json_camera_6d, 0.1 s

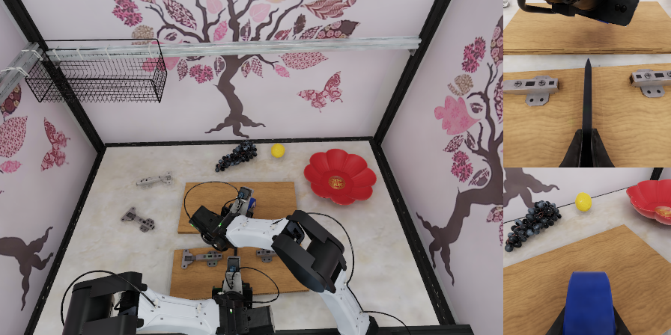R -15 130 936, 37 -35 86, 90 36 -24, 30. L -49 309 824, 0 -30 95, 100 3 1, 8. Camera 891, -1 -63 -77
{"right": {"position": [-0.015, 0.130, 0.936], "rotation": [0.221, -0.866, -0.449, 0.904, 0.355, -0.240], "gripper": 0.030}, "left": {"position": [-0.049, 0.309, 0.824], "rotation": [0.031, -0.954, -0.299, 1.000, 0.029, 0.010], "gripper": 0.008}}

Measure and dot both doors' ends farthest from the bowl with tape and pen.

{"right": {"position": [-0.004, 0.139, 0.937], "rotation": [0.159, -0.855, -0.494, 0.882, 0.347, -0.317], "gripper": 0.000}, "left": {"position": [-0.045, 0.306, 0.827], "rotation": [-0.013, -0.938, -0.347, 1.000, -0.019, 0.013], "gripper": 0.000}}
